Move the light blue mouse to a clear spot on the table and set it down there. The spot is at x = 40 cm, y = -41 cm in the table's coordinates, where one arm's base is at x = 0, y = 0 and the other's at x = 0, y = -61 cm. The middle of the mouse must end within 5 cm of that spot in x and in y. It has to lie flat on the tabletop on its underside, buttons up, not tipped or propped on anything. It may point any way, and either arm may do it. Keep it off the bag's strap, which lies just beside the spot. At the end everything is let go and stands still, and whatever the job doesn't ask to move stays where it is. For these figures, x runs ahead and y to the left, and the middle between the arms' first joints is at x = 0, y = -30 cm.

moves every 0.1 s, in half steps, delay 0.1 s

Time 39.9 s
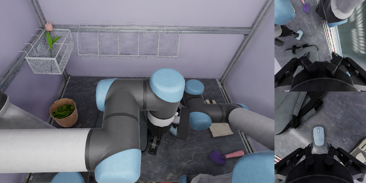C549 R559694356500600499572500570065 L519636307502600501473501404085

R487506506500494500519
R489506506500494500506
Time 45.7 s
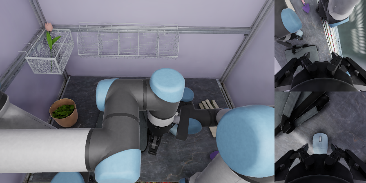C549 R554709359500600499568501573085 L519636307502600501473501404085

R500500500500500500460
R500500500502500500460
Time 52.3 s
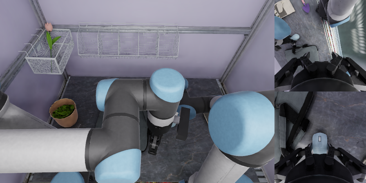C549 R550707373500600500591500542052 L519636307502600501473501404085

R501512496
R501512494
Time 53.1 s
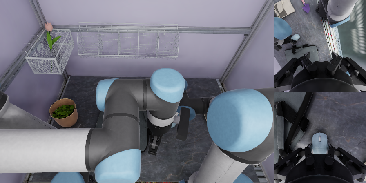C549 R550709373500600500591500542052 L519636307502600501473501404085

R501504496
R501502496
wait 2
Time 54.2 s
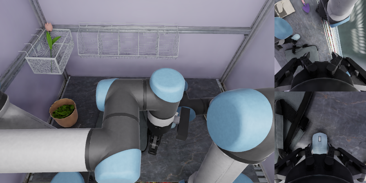C549 R550709373500600500591500542053 L519636307502600501473501404085

R500500500500500500515
hold
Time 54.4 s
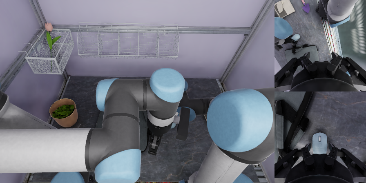C549 R550709373500600500591500542068 L519636307502600501473501404085

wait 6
R500474500
R500448500
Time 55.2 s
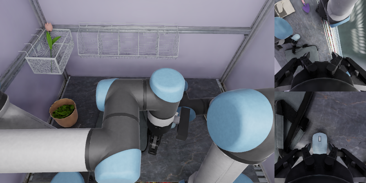C549 R550709373500600500591500542068 L519636307502600501473501404085

R500404500
R500370502
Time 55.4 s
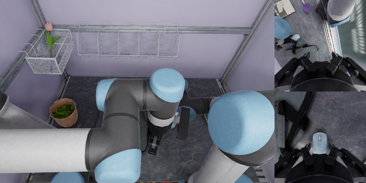C549 R550707372500600499591500542068 L519636307502600501473501404085

R500358502
R500356502
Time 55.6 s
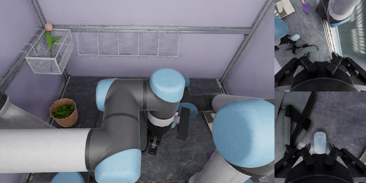C549 R550700372500600499591500542068 L519636307502600501473501404085

R500390502
R500424502
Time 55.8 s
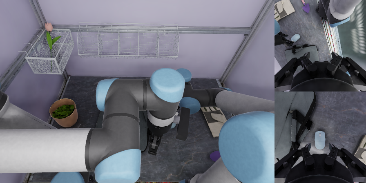C549 R550692372500600499591500542068 L519636307502600501473501404085

R500456502
R499476504
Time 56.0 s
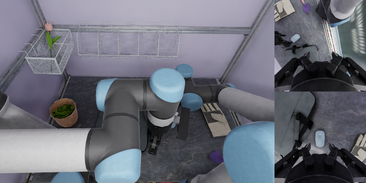C549 R550686372500600499591500542068 L519636307502600501473501404085

R499488504
R499498504
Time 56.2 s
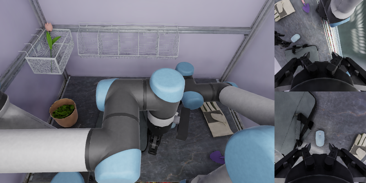C549 R550684372500600499591500542068 L519636307502600501473501404085

R500504502
R500506502
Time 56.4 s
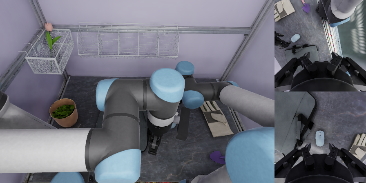C549 R550683373500600500591500542068 L519636307502600501473501404085

R500508500
R500508500
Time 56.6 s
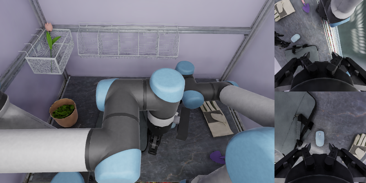C549 R550683373500600500591500542068 L519636307502600501473501404085

R500508498
R501506496
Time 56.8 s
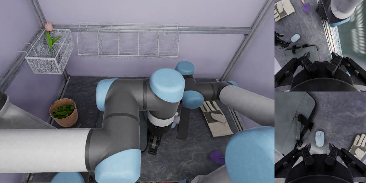C549 R550683373500600500591500542068 L519636307502600501473501404085

R501504496
R501502496
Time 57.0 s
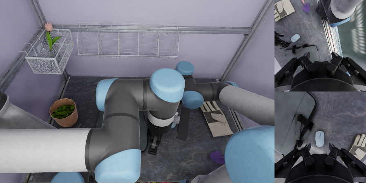C549 R550684373500600500591500542068 L519636307502600501473501404085

hold
hold
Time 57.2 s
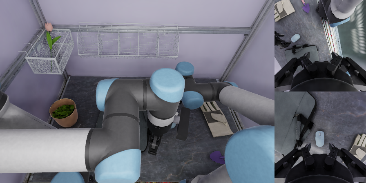C549 R550684373500600500591500542068 L519636307502600501473501404085

hold
hold
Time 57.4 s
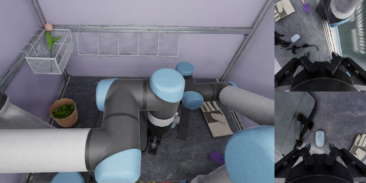C549 R550684373500600500591500542068 L519636307502600501473501404085

hold
hold
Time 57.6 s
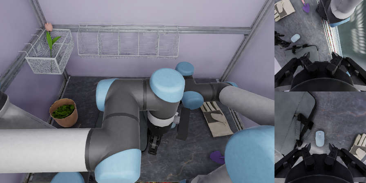C549 R550684373500600500591500542068 L519636307502600501473501404085

hold
hold
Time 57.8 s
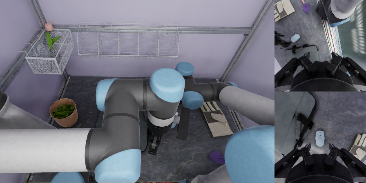C549 R550684373500600500591500542068 L519636307502600501473501404085

hold
hold
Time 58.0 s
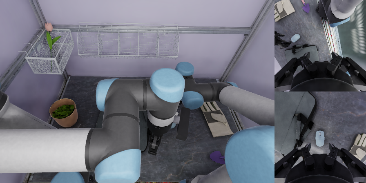C549 R550684373500600500591500542068 L519636307502600501473501404085

hold
hold
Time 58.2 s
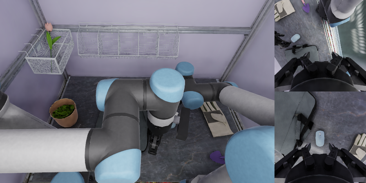C549 R550684373500600500591500542068 L519636307502600501473501404085

done
